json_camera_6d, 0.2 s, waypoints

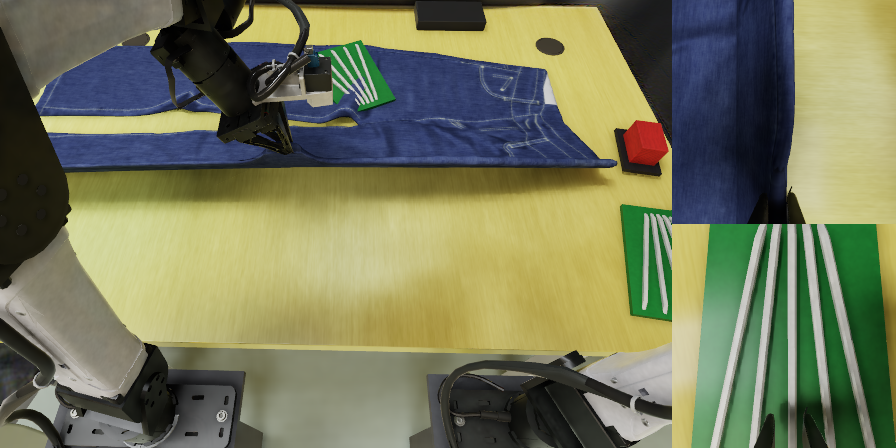R 489 81 567, 5 13 99, 99 15 -7, 15. L -70 -110 554, 47 46 75, 1 85 -53, 10. Camera 558, 0 -52 -86
{"right": {"position": [0.489, 0.081, 0.567], "rotation": [0.163, -0.980, 0.116, 0.985, 0.155, -0.073], "gripper": 0.015}, "left": {"position": [-0.070, -0.110, 0.554], "rotation": [0.881, -0.257, -0.397, 0.009, 0.848, -0.530], "gripper": 0.010}}

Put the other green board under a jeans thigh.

{"right": {"position": [0.490, 0.083, 0.569], "rotation": [0.166, -0.979, 0.116, 0.985, 0.158, -0.074], "gripper": 0.015}, "left": {"position": [-0.070, -0.110, 0.555], "rotation": [0.881, -0.258, -0.396, 0.010, 0.848, -0.531], "gripper": 0.000}}
